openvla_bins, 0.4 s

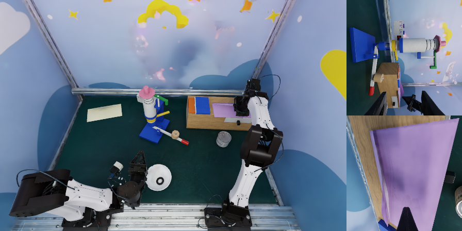R 351 -33 947, 0 16 99, -5 99 -16, 0. L -137 177 742, 7 -77 64, 4 -64 -77, 48. Camera 880, 2 -63 -77

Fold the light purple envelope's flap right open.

128 128 129 128 128 128 0 128 128 128 128 128 128 131
